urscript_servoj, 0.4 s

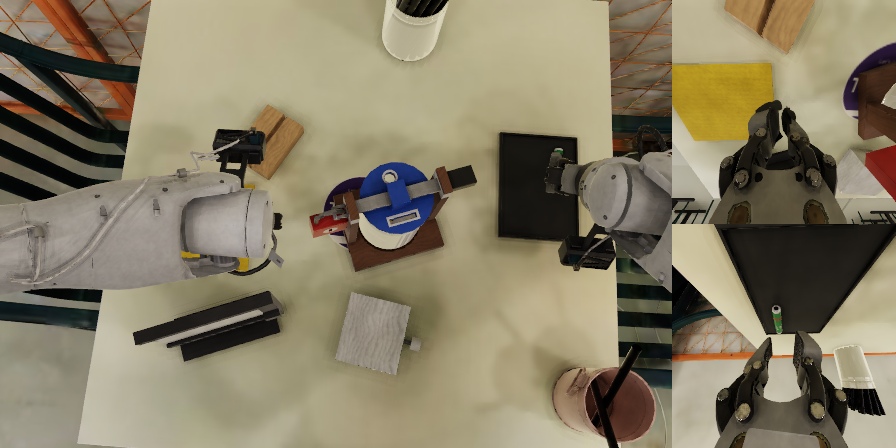R joints 8 -37 -35 -83 -157 -25 -26, 518 -348 59, 40 1 -91, 2 100 2, 29. L joints 6 -62 20 -93 -38 56 -17, 421 114 42, 26 0 -96, 2 -100 0, 0. Camera 215 -20 915, 23 2 -97, 7 -100 0
servoj([0.1408, -0.6417, -0.6045, -1.4548, -2.7483, -0.4418, -0.4495]) # right
rq_move(193) # right
servoj([0.1038, -1.0774, 0.3535, -1.6237, -0.6631, 0.9849, -0.3006]) # left
rq_move(255) # left

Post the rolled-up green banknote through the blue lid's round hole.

servoj([0.1319, -0.6378, -0.6188, -1.4423, -2.7628, -0.4215, -0.4396]) # right
rq_move(194) # right
